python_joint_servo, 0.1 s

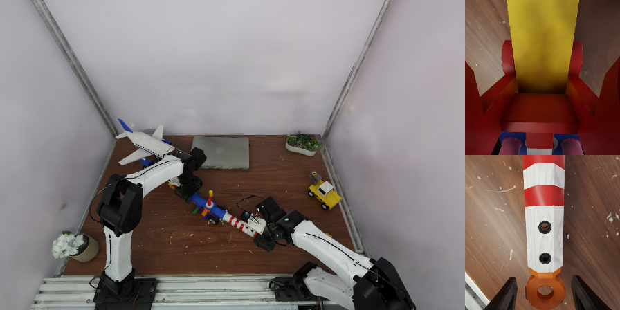R joints 34 63 34 -45 -8 -23, 162 -167 62, 16 26 -95, 86 -52 1, 57. L joints -30 118 92 -66 0 -87, 334 112 61, -1 0 -100, 85 -53 -1, 52. Camera -120 -53 896, 63 -1 -78, -1 -100 1
right.servo_j([0.600, 1.091, 0.593, -0.787, -0.134, -0.397])
right.gripper.move(0.057)
left.servo_j([-0.527, 2.059, 1.611, -1.146, -0.001, -1.525])
left.gripper.move(0.052)

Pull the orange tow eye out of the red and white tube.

right.servo_j([0.602, 1.101, 0.592, -0.782, -0.122, -0.388])
right.gripper.move(0.033)
left.gripper.move(0.038)
